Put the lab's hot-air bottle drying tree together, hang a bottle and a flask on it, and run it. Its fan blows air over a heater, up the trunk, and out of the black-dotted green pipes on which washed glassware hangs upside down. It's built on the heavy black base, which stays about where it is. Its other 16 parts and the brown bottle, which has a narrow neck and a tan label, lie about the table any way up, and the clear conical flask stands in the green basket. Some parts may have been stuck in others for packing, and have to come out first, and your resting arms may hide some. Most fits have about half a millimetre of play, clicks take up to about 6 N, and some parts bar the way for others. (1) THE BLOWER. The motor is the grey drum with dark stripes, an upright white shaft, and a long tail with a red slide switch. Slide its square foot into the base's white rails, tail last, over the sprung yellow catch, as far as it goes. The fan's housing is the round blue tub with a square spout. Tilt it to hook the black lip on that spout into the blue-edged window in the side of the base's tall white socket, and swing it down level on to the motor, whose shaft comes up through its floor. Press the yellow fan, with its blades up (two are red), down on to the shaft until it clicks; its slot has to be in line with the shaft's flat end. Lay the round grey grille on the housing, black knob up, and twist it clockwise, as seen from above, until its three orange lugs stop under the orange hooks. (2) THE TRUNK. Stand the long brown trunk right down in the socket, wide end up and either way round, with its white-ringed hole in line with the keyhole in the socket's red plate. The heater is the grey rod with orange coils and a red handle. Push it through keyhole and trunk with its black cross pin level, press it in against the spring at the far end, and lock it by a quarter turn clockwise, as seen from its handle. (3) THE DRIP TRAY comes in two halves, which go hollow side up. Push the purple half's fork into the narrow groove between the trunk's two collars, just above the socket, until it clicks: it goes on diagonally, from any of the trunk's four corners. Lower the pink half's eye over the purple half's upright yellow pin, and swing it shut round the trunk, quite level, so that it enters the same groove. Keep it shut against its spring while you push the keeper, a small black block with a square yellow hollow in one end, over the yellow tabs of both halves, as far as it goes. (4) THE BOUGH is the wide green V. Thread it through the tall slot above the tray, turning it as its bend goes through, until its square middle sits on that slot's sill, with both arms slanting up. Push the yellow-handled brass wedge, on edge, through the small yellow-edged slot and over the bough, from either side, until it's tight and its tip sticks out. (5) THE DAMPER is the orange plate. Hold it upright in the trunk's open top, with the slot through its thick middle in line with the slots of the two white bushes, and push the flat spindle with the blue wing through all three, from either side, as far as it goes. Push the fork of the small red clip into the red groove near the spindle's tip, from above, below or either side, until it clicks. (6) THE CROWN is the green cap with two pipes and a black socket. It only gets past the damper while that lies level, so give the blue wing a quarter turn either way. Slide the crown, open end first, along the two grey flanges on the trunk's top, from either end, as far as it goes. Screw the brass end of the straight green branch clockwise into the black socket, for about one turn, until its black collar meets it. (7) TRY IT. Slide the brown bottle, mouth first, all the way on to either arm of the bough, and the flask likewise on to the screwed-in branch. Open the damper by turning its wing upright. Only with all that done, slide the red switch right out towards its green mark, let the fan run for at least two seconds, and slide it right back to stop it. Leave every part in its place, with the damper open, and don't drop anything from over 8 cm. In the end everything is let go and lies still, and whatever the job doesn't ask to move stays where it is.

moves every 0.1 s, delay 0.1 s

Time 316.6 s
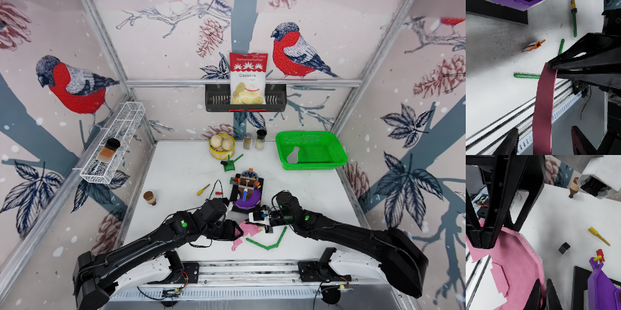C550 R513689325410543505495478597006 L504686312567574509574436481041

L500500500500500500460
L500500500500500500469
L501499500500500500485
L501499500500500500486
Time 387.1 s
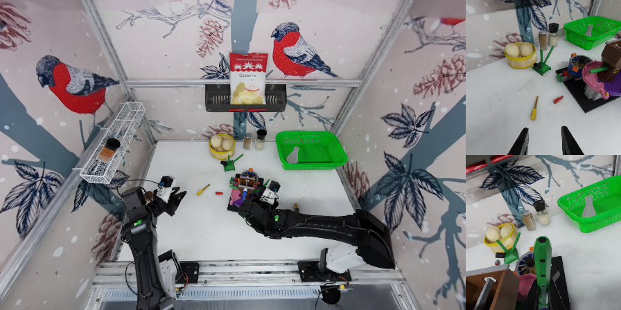C550 R533674357516525596593528478010 L448669350553537576582500443031

R497501499
R497501499
R497501499
R497500499
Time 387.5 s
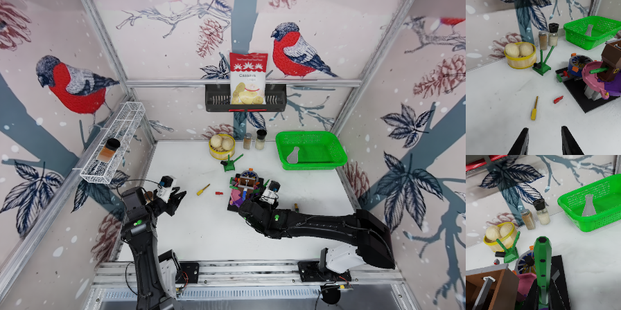C550 R532675357513527595593529479010 L448669350553537576582500443031

R500497499
R501497499
R501497499
R501497499
R501497499
R499499499503501500491
R497501499505501501491
R497503499506501505491
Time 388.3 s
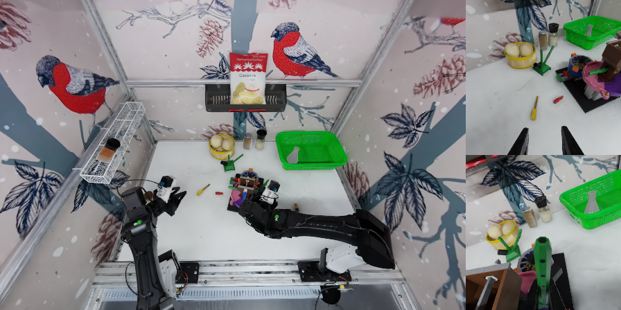C550 R531675357513526596593530479010 L448669350553537576582500443031

R499505499506501508491
R503508500505501509491
R503509501504501510491
R503509501504501510491
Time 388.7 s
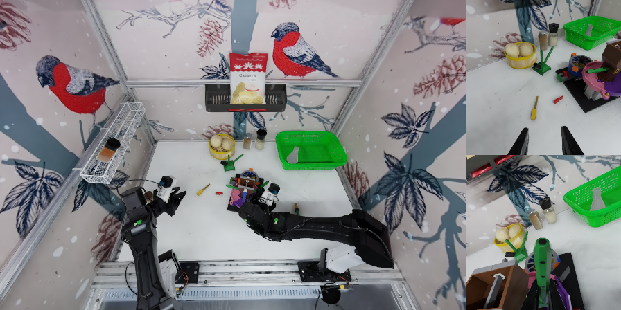C550 R530676357510523597590540481010 L448669350553537576582500443031

R503509501503501510491
R503510501503501510491
R503510501503501511491
R502510502503502512491
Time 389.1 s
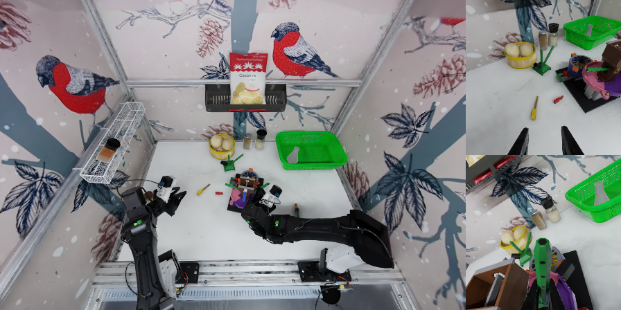C550 R530678357508520598585550483010 L448669350553537576582500443031

R502511502503502513491
R503509502502501510491
R504507501502501507491
R504506501501501504491
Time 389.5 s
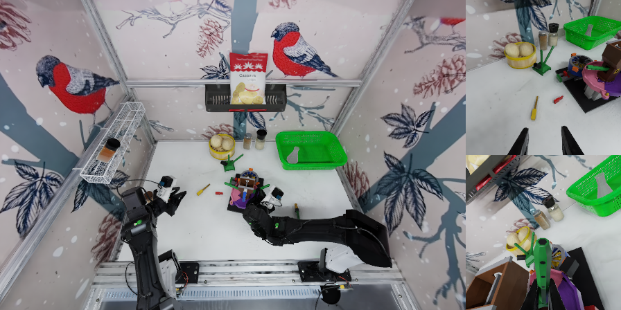C550 R529679357507519598581556484010 L448669350553537576582500443031

R504505501500501503491
R504505502
R504505502
R504505501
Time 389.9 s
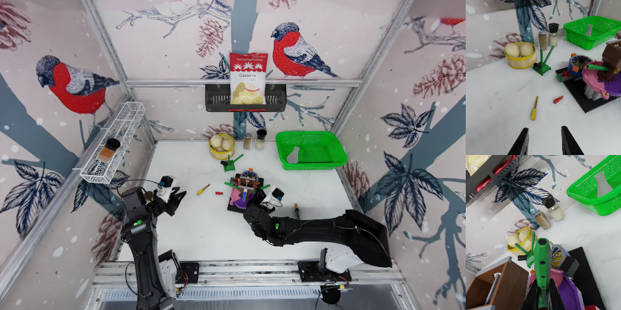C550 R529679357507518598580557484010 L448669350553537576582500443031

R503505501
R503504502
R503503502
R502503501
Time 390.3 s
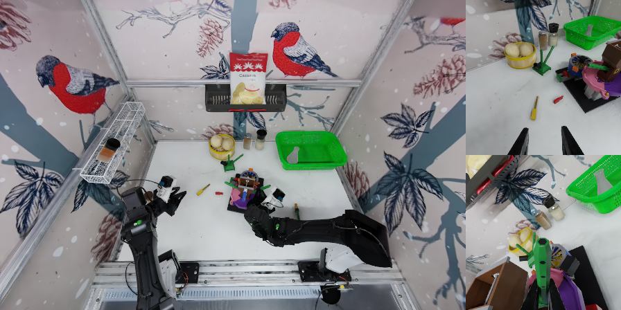C550 R529680357505519598578560484010 L448669350553537576582500443031

R502502500
R504501500501502497491
R504500500501502497491
R504500500501502497491
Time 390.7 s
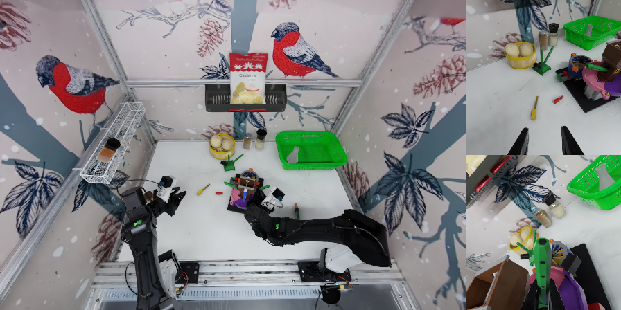C550 R529681358505519598578561484010 L448669350553537576582500443031

R504500500500502496491
R505500500500502496491
R504500499500502497491
R504500499500501497491
R503500500500501497491
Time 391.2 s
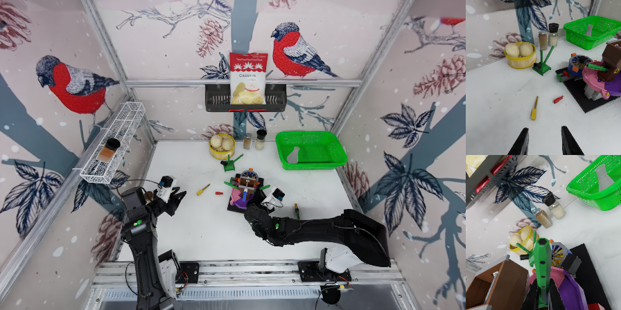C550 R529680358506519598578561484010 L448669350553537576582500443031

R503500500
R502500500
R502501500500500500491
R501502500500500503491
R501503500500500506491
R501504501500500508491
R500505501500499511491
R499506500500499512491
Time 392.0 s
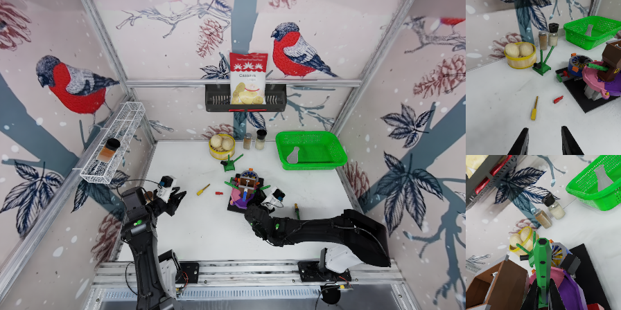C550 R530681357506519598576563484010 L448669350553537576582500443031

R497506500501498513491
R496506500501498514491
R495504501501498512491
R494503501500498510491
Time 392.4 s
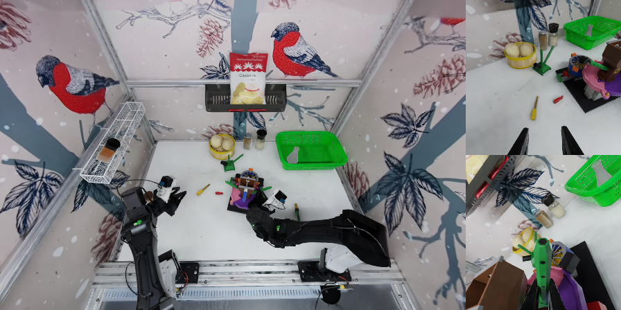C550 R530682357505518598572568484010 L448669350553537576582500443031

R494502501500498508491
R494502501500498508491
R494502501500498508491
R494502501500498508491
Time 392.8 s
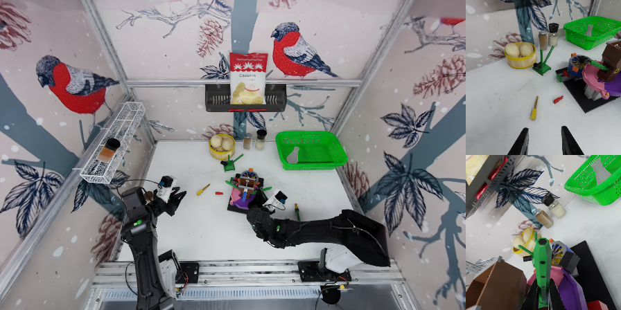C550 R530682357505518598571569484010 L448669350553537576582500443031

R494501501500498507491
R495500501500498505491
R496499501500498503491
R497499500
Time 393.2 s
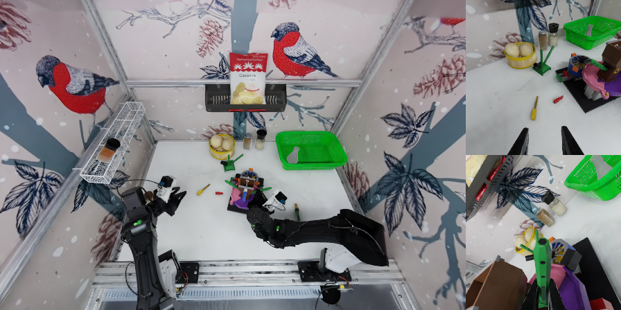C550 R529683357503518598568572485010 L448669350553537576582500443031

R498498500
R499498500
R500498500
R500498500
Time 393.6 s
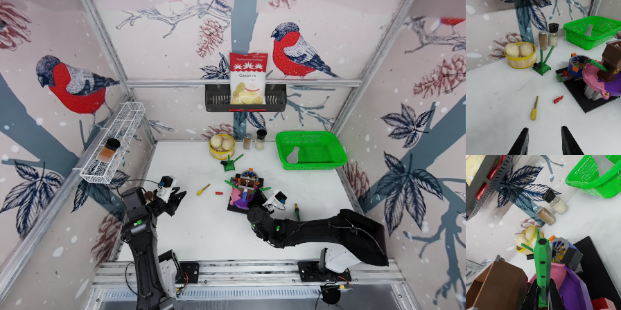C550 R529683358502518598567573485010 L448669350553537576582500443031

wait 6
R500499501500500502491
R499500501500500503491
R497500501501500504491
R496502500501500505491
R496503501501500505491
R497504501500500505491
R499503500500500503491
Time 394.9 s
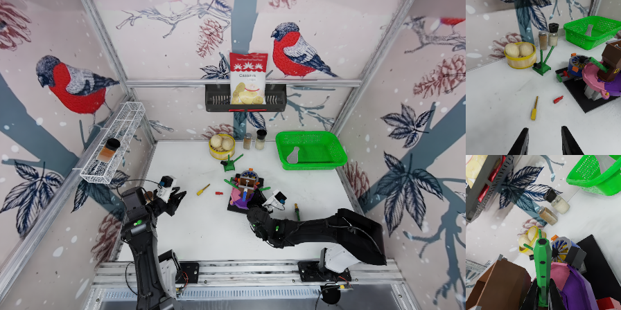C550 R528683358502517599564575486010 L448669350553537576582500443031

R499503500
R500503500
R500503500
R500503499
